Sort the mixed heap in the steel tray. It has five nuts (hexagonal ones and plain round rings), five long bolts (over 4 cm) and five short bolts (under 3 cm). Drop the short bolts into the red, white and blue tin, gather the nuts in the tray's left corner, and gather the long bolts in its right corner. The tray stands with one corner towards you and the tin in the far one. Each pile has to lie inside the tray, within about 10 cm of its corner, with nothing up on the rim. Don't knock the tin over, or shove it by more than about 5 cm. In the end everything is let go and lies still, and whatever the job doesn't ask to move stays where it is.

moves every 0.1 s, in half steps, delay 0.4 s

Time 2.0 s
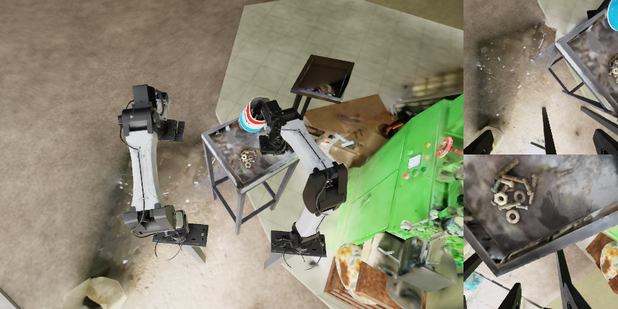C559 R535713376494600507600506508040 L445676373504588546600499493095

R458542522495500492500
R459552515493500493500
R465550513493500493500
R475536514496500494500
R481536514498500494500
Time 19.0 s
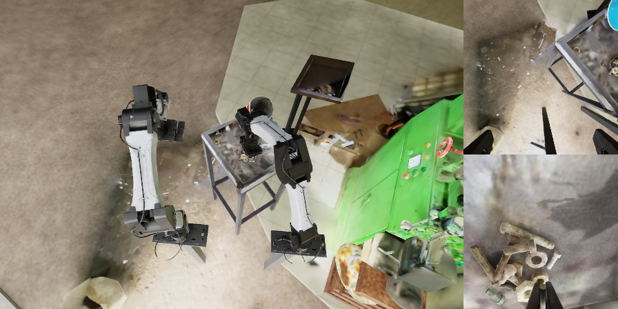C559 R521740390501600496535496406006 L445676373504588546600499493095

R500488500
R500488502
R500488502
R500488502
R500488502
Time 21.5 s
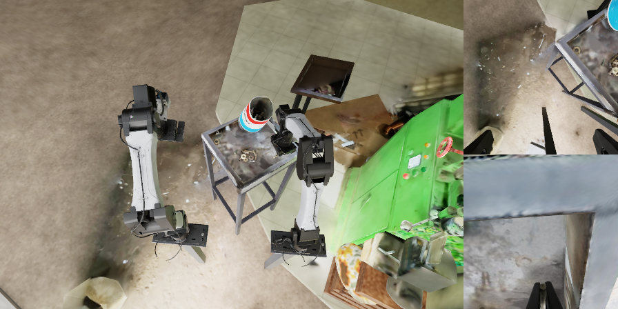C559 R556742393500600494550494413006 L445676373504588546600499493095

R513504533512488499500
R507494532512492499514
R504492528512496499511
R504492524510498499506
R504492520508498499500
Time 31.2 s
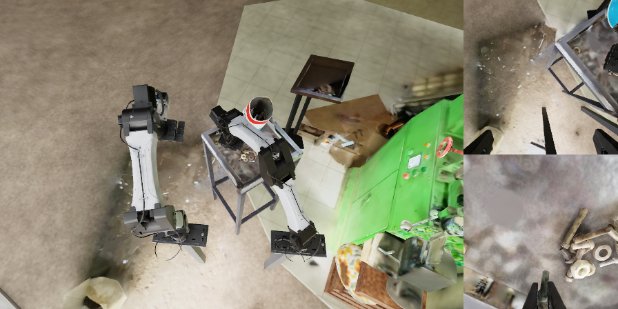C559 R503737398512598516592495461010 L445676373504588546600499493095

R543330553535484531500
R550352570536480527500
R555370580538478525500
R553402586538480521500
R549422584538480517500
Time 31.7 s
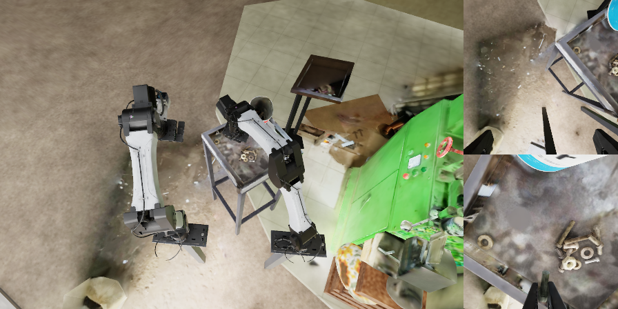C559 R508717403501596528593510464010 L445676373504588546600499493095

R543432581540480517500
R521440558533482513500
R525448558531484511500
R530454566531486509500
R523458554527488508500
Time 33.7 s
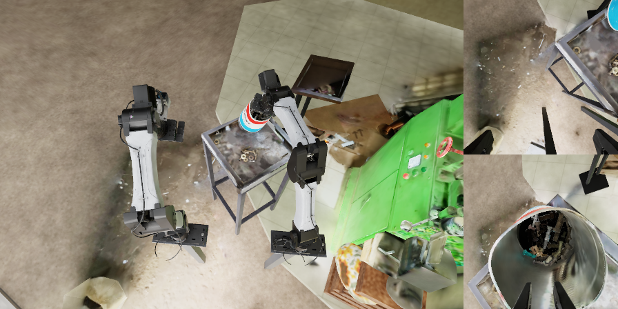C559 R529705427489586550595524480021 L445676373504588546600499493095

R475478422480500506514
R472486410476500504508
R476482426482500505500
R478496428482500504500
R484516429480500500500
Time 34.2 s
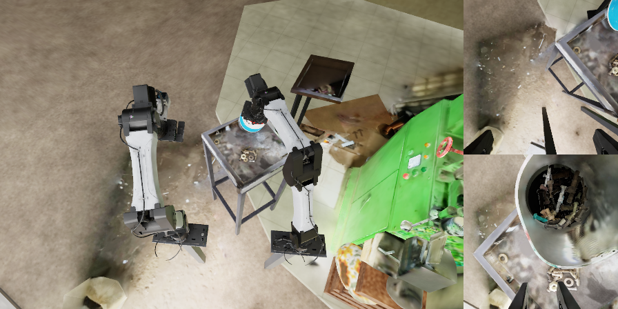C559 R520705414488592538596521479031 L445676373504588546600499493095

R484534425476502498500
R485524439480500500500
R486530449482502500500
R490542457480502498500
R490564453473502494500
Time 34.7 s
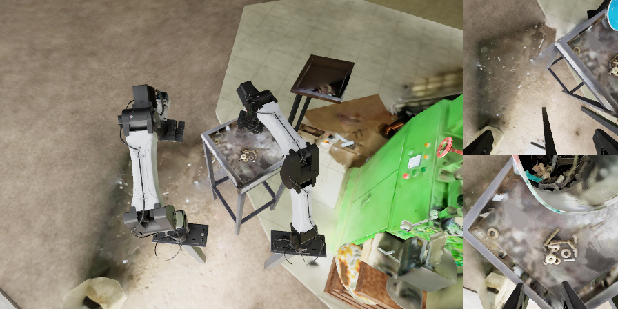C559 R516712400493598521596512476035 L445676373504588546600499493095

R489556461477502494500
R489564465475502494500
R491562469477502494500
R494560472477502494500
R496554472479500494500
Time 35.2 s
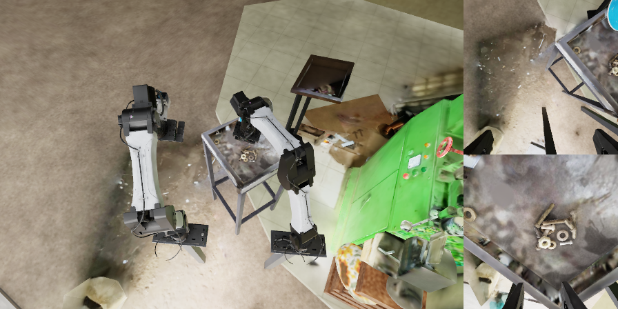C559 R514720392499600509597504475035 L445676373504588546600499493095

R494544474482500496500
R496528478486502499500
R496522482490502501500
R497520484492502503500
R497524484492500503500
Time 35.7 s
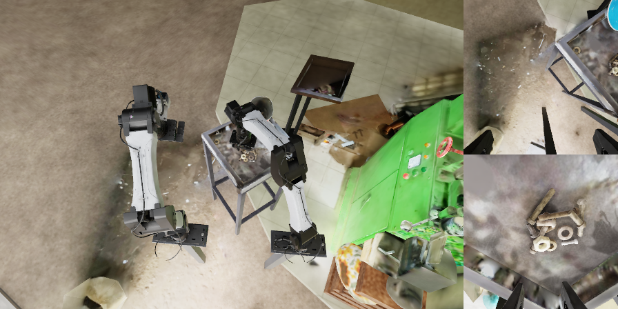C559 R512731390505600499597495475035 L445676373504588546600499493095

R497526488494500504500
R493526491496500504500
R493524493496500504500
R492516495497500506500
R492512495497500506500
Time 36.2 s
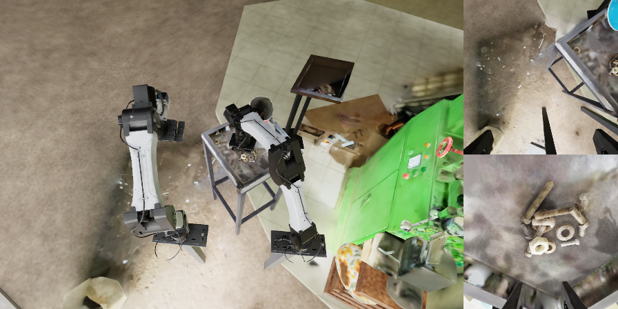C559 R513735388507600496596493474035 L445676373504588546600499493095

R493510493496500504500
R495510490496500504500
R495510488494500504500
R495508488494500504500
R495506490496500504500
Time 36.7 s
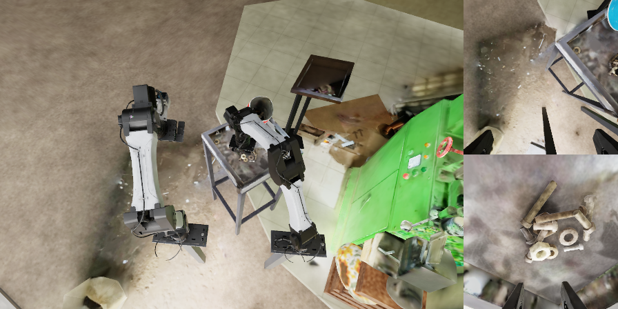C559 R513737388506600497596493474035 L445676373504588546600499493095

R495506490496500504500
R495506490496500504500
R493504491496500504500
R493504491496500504500
R495502492
R495502492
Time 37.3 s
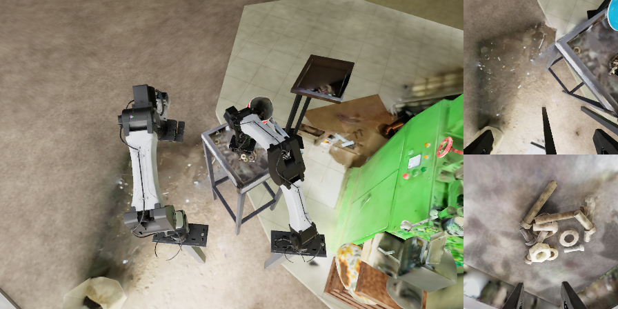C559 R513737388506600496596493474035 L445676373504588546600499493095

R495502492
R495502492
R496500494
R496500494
R496500494
R496500494
R498500494
R498500496
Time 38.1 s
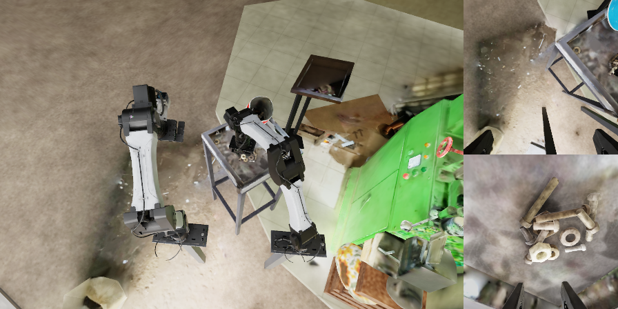C559 R513738388505600496596494475035 L445676373504588546600499493095

R498498496
R496498496
R496498496
R496498496
R496498496
R496498496
R498498496
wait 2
R500494500
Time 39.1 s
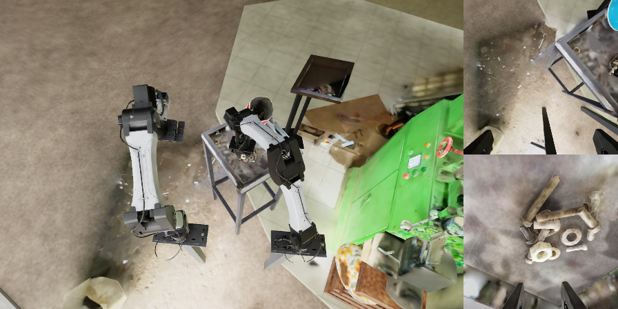C559 R512738387505600495597494475035 L445676373504588546600499493095

R500494502
R501500510504502502500
R502504518506502503500
R504506522506502505500
R506508524506500505500
R508508523506500503500
R512508527508500503500
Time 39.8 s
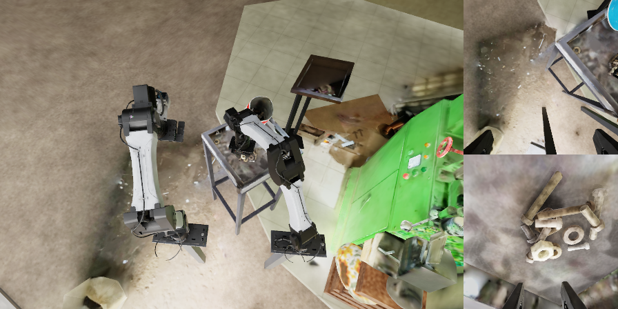C559 R512739387504600495597495475035 L445676373504588546600499493095

R512514523506500503500
R511522517
R509520513
R507516511
R507512511
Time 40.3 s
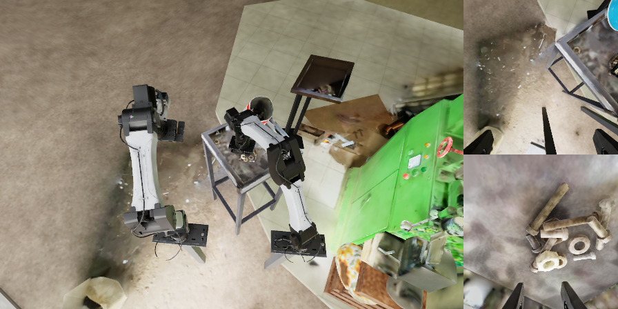C559 R512741389502600498597497474035 L445676373504588546600499493095

R507514509
R509514507
R509514507
R509510507502500500495
R509506509502500500495
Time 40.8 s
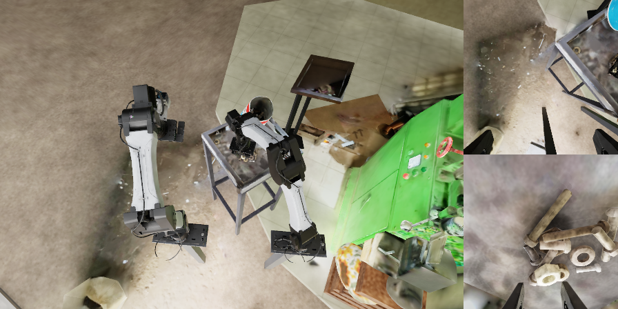C559 R512744390501600499597498474035 L445676373504588546600499493095

R509504507502500500494
R509502507502500500494
R509500507502500500494
R509498509502500500494
R509498507502500500494
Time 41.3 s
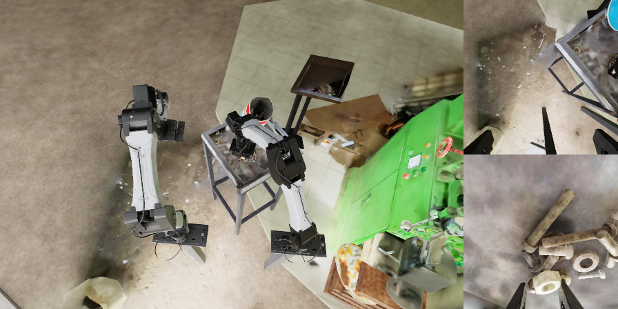C559 R512746390501600499597498474029 L445676373504588546600499493095

R509500507502500500494
R509498507502500500495
R509498507502500500495
R508486503500498498507
R508472499498498496500
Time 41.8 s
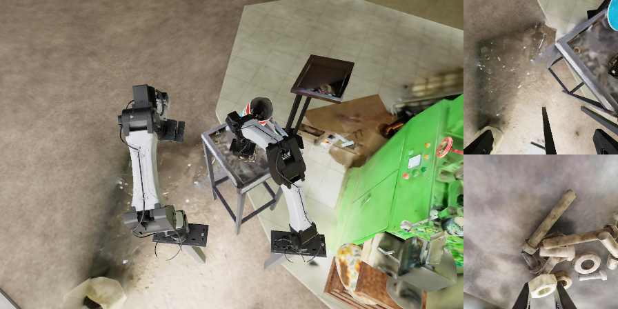C559 R512746390501600499597499474022 L445676373504588546600499493095

R503446488494500495500
R496422480491500493500
R499436484494500495500
R502460482494500495500
R511484483494500495500
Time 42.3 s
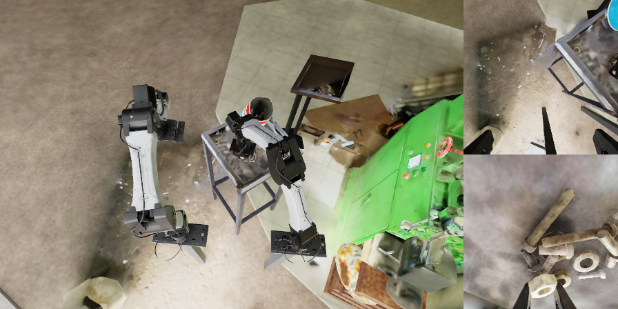C559 R512745389502600498597498474022 L445676373504588546600499493095

R509486491
R506486498
R504486500
R504486502
R504488502
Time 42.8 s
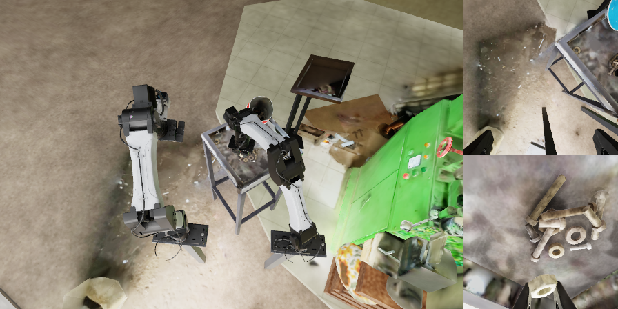C559 R512738387504600495597495475022 L445676373504588546600499493095

R502488504
R502488506
R502488506
R502488506
R502488506
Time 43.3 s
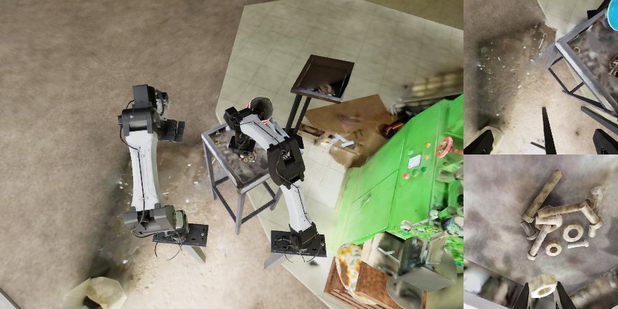C559 R512737387504600494597494475022 L445676373504588546600499493095

R502488506
R501488506
R500492504
R502494502
R502496500
R502496500
R477498510504506506500
R452498522507512511500
R427502538510518519500
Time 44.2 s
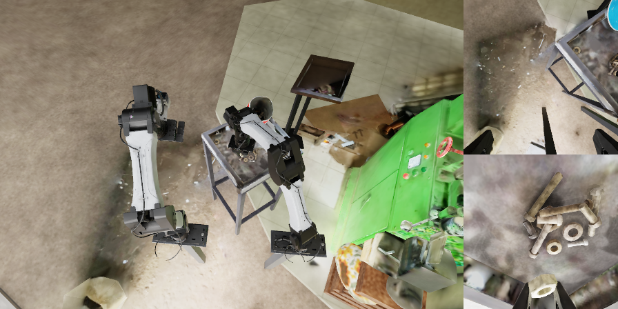C559 R512736387504600494597495475022 L445676373504588546600499493095

R413514545508522525500
R413526543504524526500
R418534551502524528500
R419534559505526530500
R421534563505524530500
R429542564505524530500
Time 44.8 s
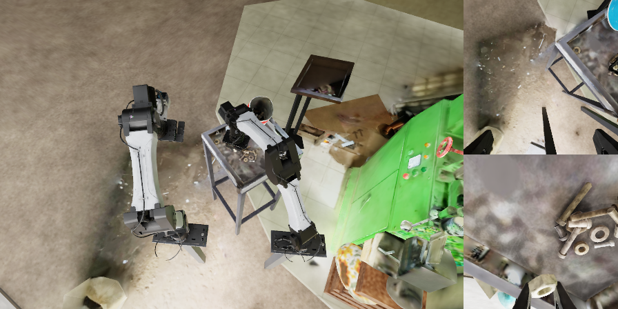C559 R501735393494600500594506465022 L445676373504588546600499493095

R433548568505522530500
R449550557504520528500
R458546548504516524500
R471534539504512518500
R481530532501508514500
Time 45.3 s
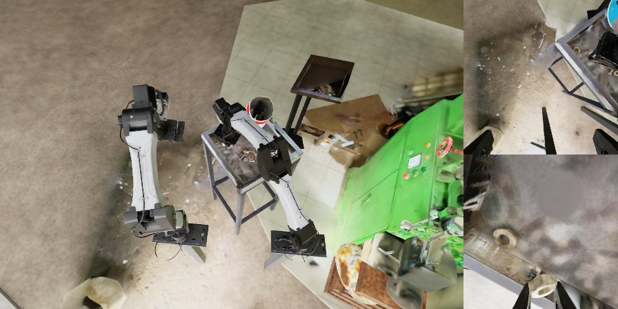C559 R489740404479598505586521452022 L445676373504588546600499493095

R488528525501506510514
R492520521501504508511
R494514519502502506506
R493514515502500506500
R493516515
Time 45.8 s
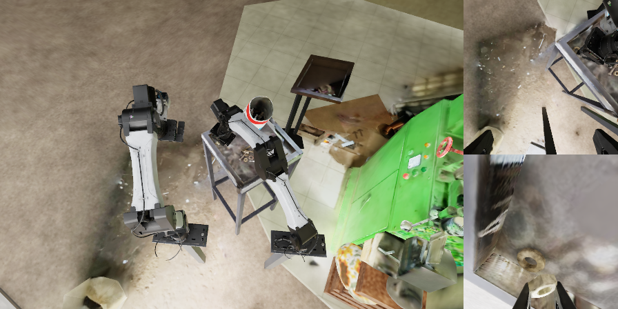C559 R484745408472596508580528447027 L445676373504588546600499493095

R495516512
R509496493498506498500
R524472474493510491500
R547450444486518479500
R568422422484524471500
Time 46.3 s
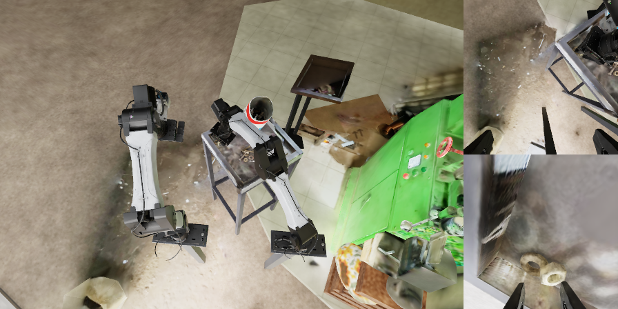C559 R483744409471595508579529447033 L445676373504588546600499493095

R578422421487526469495
R580438423490526471495
R580466427489524469495
R560490451492516477500
R557502467494514478500
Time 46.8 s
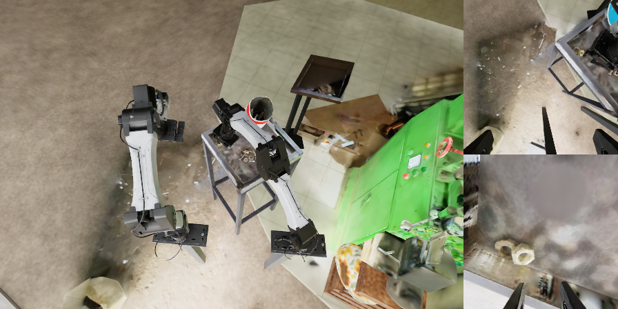C559 R490739402479598503576518438032 L445676373504588546600499493095

R556506475496514480500
R560504479496514480500
R555498483499512484500
R551494490501510486500
R542494494501508490500
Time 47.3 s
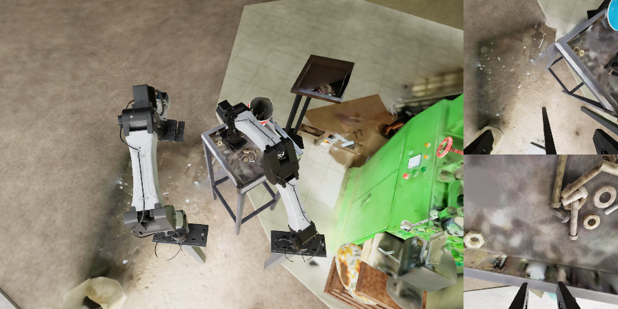C559 R502734390495600497570502428027 L445676373504588546600499493095

R530500499501506492500
R522506500503504494500
R520512498502502496500
R516516501
R513512507506502498500
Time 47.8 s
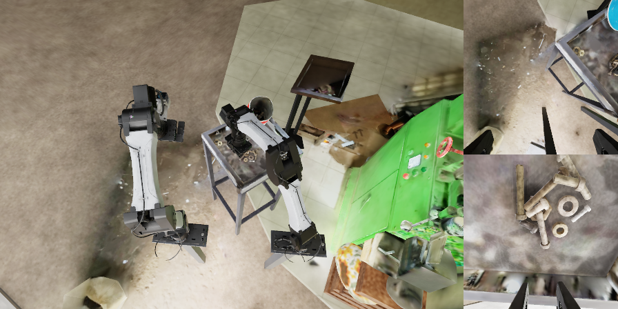C559 R507734388501600496566496425027 L445676373504588546600499493095

R511512509508502499500
R511508509506502499500
R511502509506502499500
R509494511506502499500
R511494509506502499500
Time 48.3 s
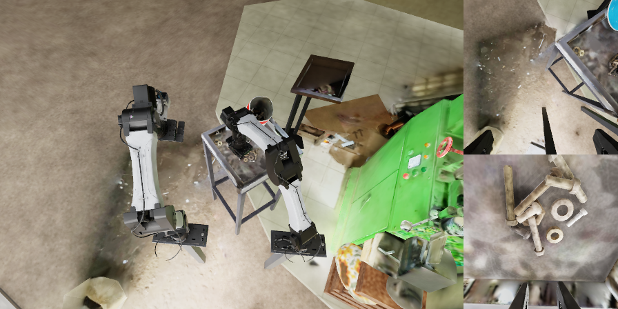C559 R509738387502600494566494425027 L445676373504588546600499493095

R511494507506502499500
R511494507506502499500
R511494507
R513494507
R512494505
R512494505
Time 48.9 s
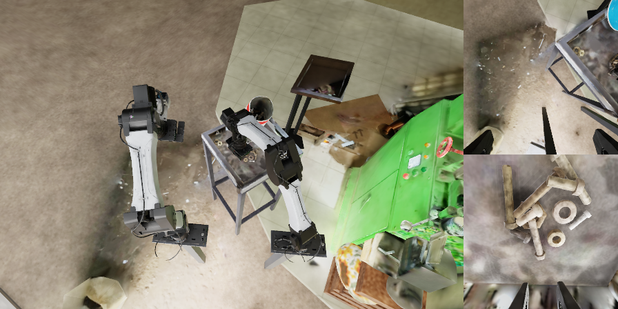C559 R508739387502600495566495425027 L445676373504588546600499493095

R512494505
R513492507
R513492507
R510492505
R508496505
R508498503
R508498503
R508498503
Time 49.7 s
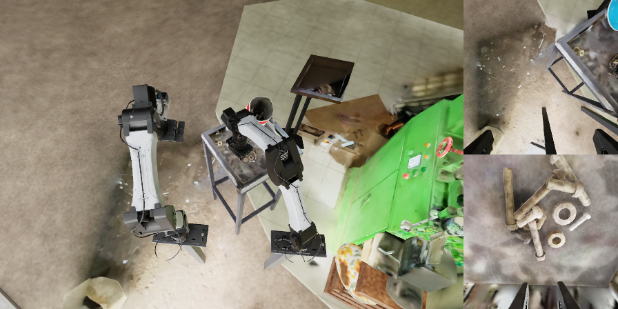C559 R509739387502600495566495425027 L445676373504588546600499493095

R508496503
R508496503
R506496503
R506498503
R506498503
R506498503
R506498503
R509514507502504500500
R509532513504506502500
R507546511504504504500
R503550510506502503500
R497538510506500503500
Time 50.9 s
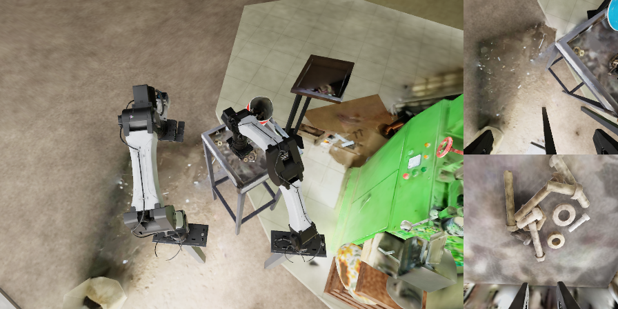C559 R509739388502600496566496425027 L445676373504588546600499493095

R493526511506500505500
R493518513506500503500
R497518506
R498518504
R500518500
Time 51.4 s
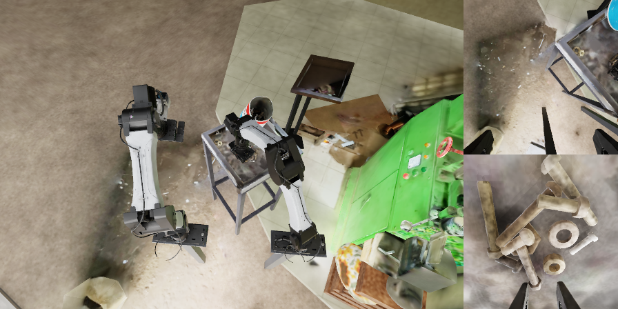C559 R511746388501600497564497423027 L445676373504588546600499493095

R500514500502500502495
R500512500502500500495
R502512498500500500494
R502512498498500500494
R504512496498500498494
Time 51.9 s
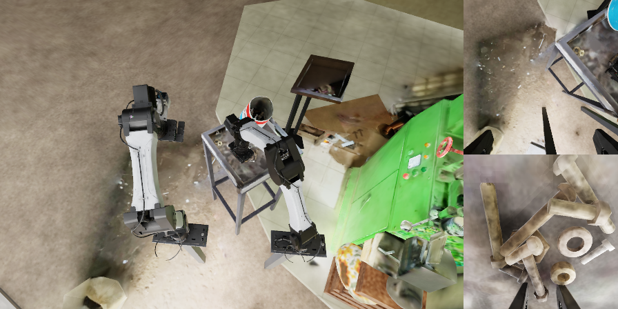C559 R511748389500600499564499423026 L445676373504588546600499493095

R504512496498500498494
R504512496498500498494
R504512496498500498495
R504512496498500498495
R504512496498500498495
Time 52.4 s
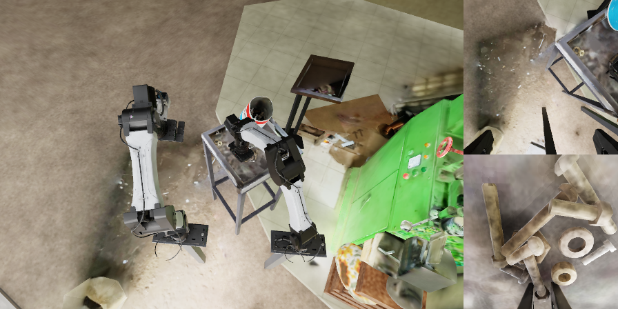C559 R510748389499600500564500423015 L445676373504588546600499493095

R504510496498500498495
R503490494496500496507
R503470494492500495500
R502436496492500495500
R498404500492500497500
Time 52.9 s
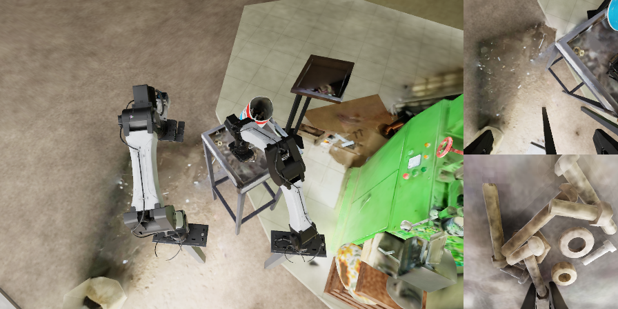C559 R510748389499600500564501423012 L445676373504588546600499493095

R502428496492500497500
R507462485492500495500
R510492479489500493500
R509498485492500495500
R503498492494500497500
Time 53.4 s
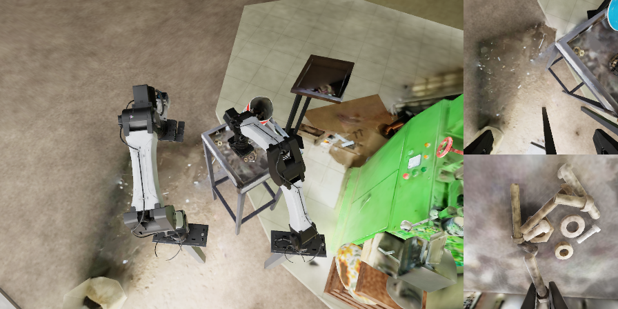C559 R509737391499600501564501423012 L445676373504588546600499493095

R502498496
hold
hold
hold
hold
